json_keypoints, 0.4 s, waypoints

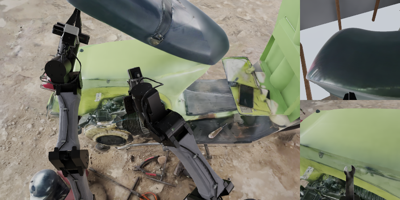R 336 21 400, 87 33 -37, 36 -93 0, 9. L 458 172 627, 50 -35 79, -1 -91 -41, 0. Camera -108 -12 965, 58 -4 -82, -2 -100 3
{"right": {"points": [232.0, -18.5, 444.3, 330.7, 35.1, 399.7, 341.2, 7.8, 399.6]}, "left": {"points": [397.5, 214.5, 532.6, 458.0, 162.9, 623.1, 458.1, 181.2, 631.2]}}

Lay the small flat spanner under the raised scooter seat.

{"right": {"points": [299.1, 2.8, 440.7, 394.7, 68.1, 407.0, 406.5, 46.4, 407.3]}, "left": {"points": [397.6, 207.4, 531.4, 457.0, 151.3, 619.8, 457.9, 169.3, 628.5]}}
